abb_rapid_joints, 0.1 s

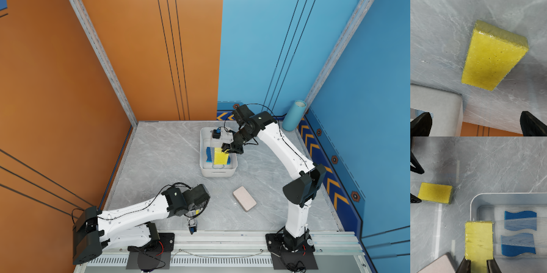R joints 30 113 122 -80 -31 -55, 324 -16 249, -1 58 -81, 100 1 0, 14. L joints -63 65 45 -52 -18 110, 153 124 97, 41 -11 -91, -13 98 -17, 92. Camera -113 56 881, 64 1 -77, 1 -100 -1
T_ROB_R: MoveAbsJ [29.7,112.7,122.0,-80.0,-30.9,-55.2], vmax, fine, tool0;
T_ROB_R: g_MoveTo 14.1;
T_ROB_L: MoveAbsJ [-63.2,65.3,44.7,-51.8,-18.4,110.4], vmax, fine, tool0;
T_ROB_L: g_MoveTo 91.9;

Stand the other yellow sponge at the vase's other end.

T_ROB_R: MoveAbsJ [29.7,112.5,121.7,-79.8,-31.0,-55.2], vmax, fine, tool0;
T_ROB_R: g_MoveTo 11.8;
T_ROB_L: MoveAbsJ [-65.0,69.3,45.9,-55.5,-21.4,113.3], vmax, fine, tool0;
